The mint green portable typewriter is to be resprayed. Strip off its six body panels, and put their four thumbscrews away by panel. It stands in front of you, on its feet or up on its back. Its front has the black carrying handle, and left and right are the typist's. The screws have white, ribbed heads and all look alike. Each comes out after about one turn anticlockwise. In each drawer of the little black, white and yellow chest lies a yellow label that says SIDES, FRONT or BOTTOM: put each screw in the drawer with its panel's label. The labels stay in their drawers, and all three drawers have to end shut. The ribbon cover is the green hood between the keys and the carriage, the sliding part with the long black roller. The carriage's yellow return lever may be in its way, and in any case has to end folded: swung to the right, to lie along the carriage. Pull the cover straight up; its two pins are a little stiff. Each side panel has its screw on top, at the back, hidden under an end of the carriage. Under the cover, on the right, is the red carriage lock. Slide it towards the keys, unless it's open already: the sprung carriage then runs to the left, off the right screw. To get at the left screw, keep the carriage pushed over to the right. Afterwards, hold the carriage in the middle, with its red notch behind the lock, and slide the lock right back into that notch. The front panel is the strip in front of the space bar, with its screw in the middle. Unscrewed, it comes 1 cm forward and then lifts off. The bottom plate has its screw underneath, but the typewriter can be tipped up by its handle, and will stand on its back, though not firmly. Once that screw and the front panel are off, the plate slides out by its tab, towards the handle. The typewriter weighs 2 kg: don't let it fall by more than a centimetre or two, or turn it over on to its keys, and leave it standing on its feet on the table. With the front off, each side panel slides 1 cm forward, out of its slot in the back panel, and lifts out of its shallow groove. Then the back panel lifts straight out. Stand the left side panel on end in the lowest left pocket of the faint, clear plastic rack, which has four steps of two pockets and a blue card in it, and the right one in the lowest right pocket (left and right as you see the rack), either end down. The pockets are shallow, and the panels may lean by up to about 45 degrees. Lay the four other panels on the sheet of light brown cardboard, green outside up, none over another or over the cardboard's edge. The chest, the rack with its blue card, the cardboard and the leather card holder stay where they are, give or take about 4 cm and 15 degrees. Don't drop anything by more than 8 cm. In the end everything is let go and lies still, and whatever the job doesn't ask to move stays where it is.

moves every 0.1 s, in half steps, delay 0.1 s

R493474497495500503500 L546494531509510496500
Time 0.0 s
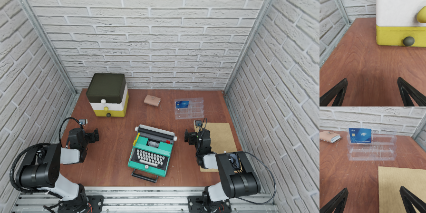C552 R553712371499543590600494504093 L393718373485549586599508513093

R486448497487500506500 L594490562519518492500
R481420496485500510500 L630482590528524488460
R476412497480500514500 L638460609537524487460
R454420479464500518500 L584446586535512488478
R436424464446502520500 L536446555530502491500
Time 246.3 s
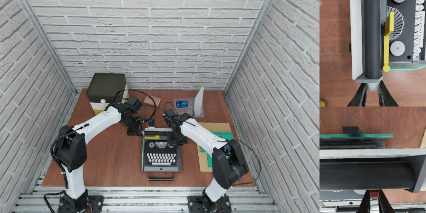C552 R523708344501600507600499498012 L476703357537593499499499400022

R498500497 L483504500
R499502496 L481504501
R499500496503502501490 L481504501
R501500497 L481504501
R501500497503502501504 L481504501
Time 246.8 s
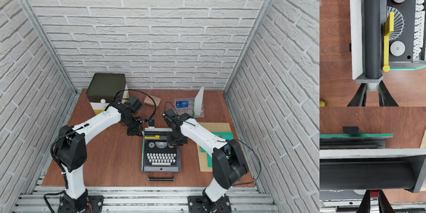C552 R523708344501600507600499498012 L476703357537593499499499400022

L481504501
L481504501
R501500497503502501490 L481504501
R501500497 L481504501
R499500496503502501504 L481504501
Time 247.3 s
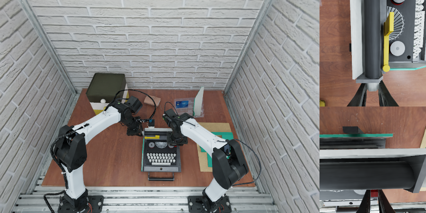C552 R523708344501600507600499498012 L476703357537593499499499400022

R498500497 L481504501
L481504501
R501500497503502501490 L481504501
L481504501
R501500497503502501504 L481504501
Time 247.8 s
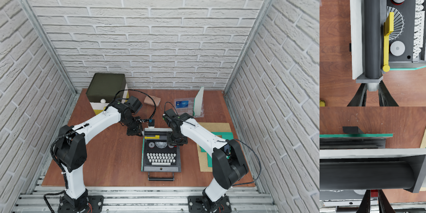C552 R523708344501600507600499498012 L476703357537593499499499400022

L481504501
L481504501
R501502497503502501490 L478504500
L476504500
R499500496503500501504 L476504500
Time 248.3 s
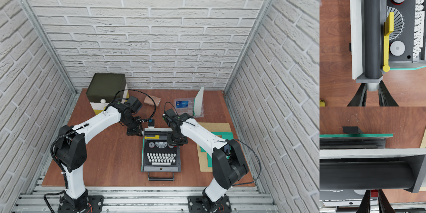C552 R523708344501600508600499498012 L475703357537593499498499400022

R498502494 L478504500
R500502486498500501490 L483504500
R501502480 L483504500
R502500482494500502504 L483504500
R500500483493500500500 L483504500
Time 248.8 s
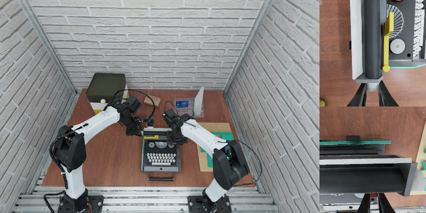C552 R523708346501599512600499498012 L474703358538593499498499400022

R500500483493500500490 L484504501
R500502483493500500490 L484504501
R500500483493500500504 L486504500
R503500483493500500500 L486504500
R503500483493502500500 L486504500
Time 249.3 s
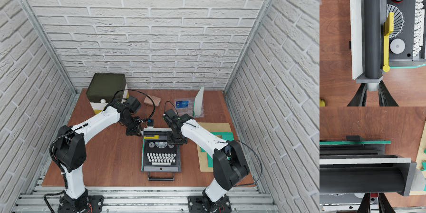C552 R523708346501599513600499498012 L474703358538593499498499400022

R503500483493502500490 L486504500
R503502486494500499490 L486504500
R501500487494500499504 L487504499
R502500489 L487504499
R502500489 L487504499
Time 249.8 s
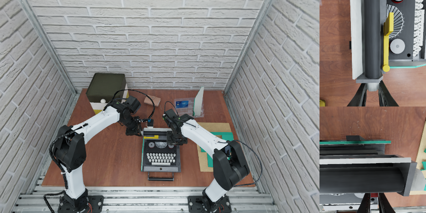C552 R523708346501599512600499497012 L474703358538592499498499400022

R502500489494500499490 L489504498
R503500491 L489504498
R503500491496500501504 L489502498
R503500491 L490502500
R503500491 L490502500
